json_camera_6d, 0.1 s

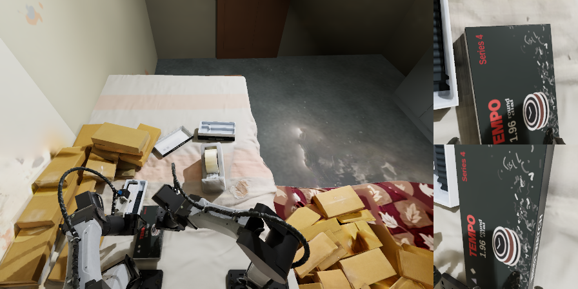R -195 287 761, -54 48 69, 84 29 46, 36. L -288 282 759, 34 28 90, 94 -14 -32, 63. Camera 849, 1 -63 -78
{"right": {"position": [-0.195, 0.287, 0.761], "rotation": [-0.022, -0.827, 0.561, 0.843, 0.286, 0.455], "gripper": 0.036}, "left": {"position": [-0.288, 0.282, 0.759], "rotation": [-0.036, -0.949, 0.314, 0.938, -0.140, -0.316], "gripper": 0.063}}

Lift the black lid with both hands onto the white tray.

{"right": {"position": [-0.197, 0.286, 0.760], "rotation": [-0.022, -0.826, 0.563, 0.841, 0.289, 0.458], "gripper": 0.038}, "left": {"position": [-0.285, 0.282, 0.759], "rotation": [-0.014, -0.958, 0.286, 0.934, -0.115, -0.338], "gripper": 0.065}}
